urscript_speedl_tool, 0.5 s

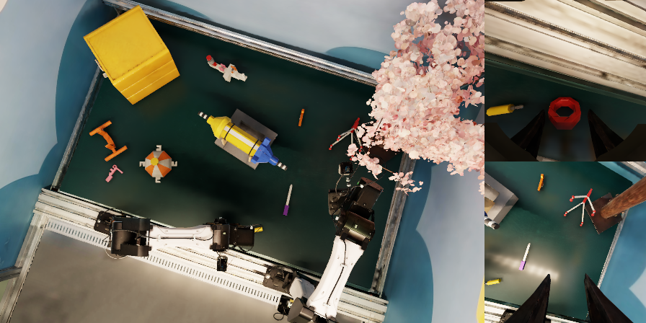R 302 1186 66, 9 91 41, 99 -13 5, 48. L -61 1370 -63, 1 100 0, -100 1 2, 65. Camera 1404, 0 99 13, 100 0 0

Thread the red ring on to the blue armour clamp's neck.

speedl(in_tool([0.000, 0.000, 0.000, 0.00, 0.00, 0.00]), a=5) # right
rq_move(118) # right
speedl(in_tool([0.000, 0.000, 0.001, 0.00, 0.00, 0.00]), a=5) # left
rq_move(69) # left
